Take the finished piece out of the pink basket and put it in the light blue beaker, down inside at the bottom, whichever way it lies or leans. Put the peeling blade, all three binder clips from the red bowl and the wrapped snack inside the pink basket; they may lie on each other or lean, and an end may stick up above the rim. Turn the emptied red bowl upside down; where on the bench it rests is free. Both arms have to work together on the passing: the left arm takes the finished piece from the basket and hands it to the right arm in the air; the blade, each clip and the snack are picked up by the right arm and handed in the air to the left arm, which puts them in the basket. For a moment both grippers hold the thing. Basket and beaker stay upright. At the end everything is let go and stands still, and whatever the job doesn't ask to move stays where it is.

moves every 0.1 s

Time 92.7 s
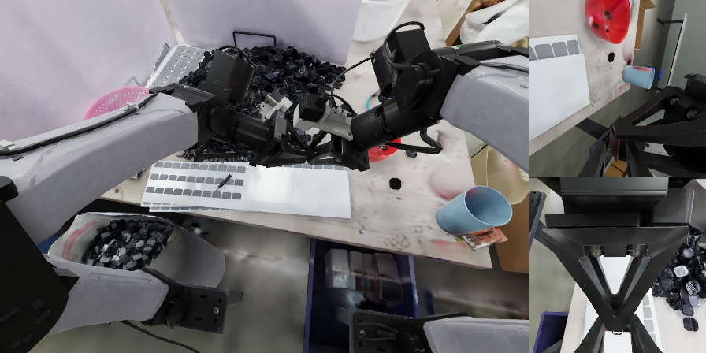C564 R514597305431572506509500600025 L513598305586551490551414497021

L500500502
L501498501
L501498501
L501498501
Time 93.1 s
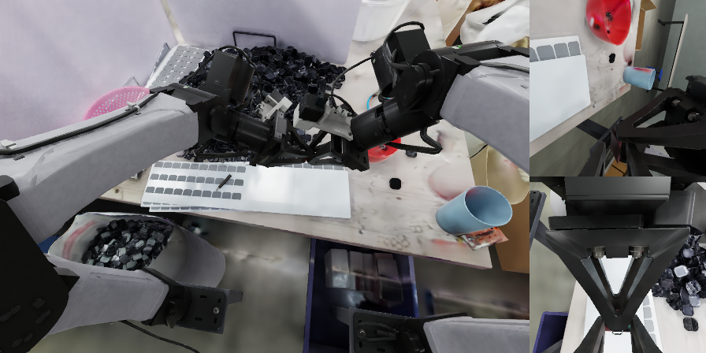C564 R514597305431572506509500600025 L513598305586551490551414497021

hold
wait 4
L500499500501500499480
L500499500501500499480
L500499500500500499494
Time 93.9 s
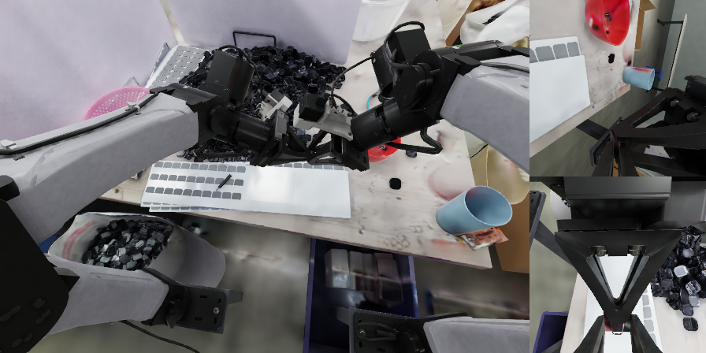C564 R514597306431572506509500600025 L513598305586550490550414497006

hold
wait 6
R500500500500499500514
R499500500500499500509
hold
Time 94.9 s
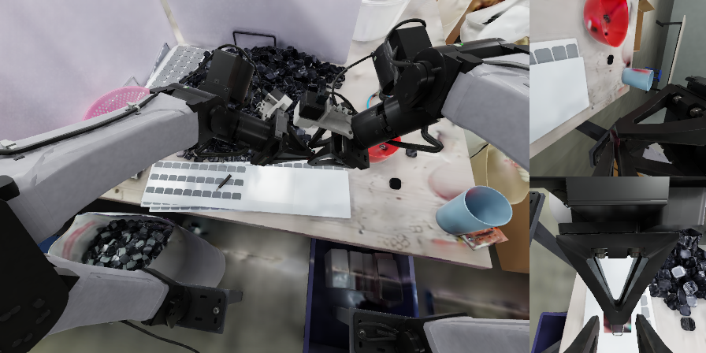C564 R514596306431572507509499600035 L514598306586550491550413497005

R500502498 L499501498
R500503498 L499501498
R500503498 L499501497
R500503498 L499501497
R500503498 L499501497
R500502498 L499501498
R505498498 L494498498
R510493498498501500500 L490496499
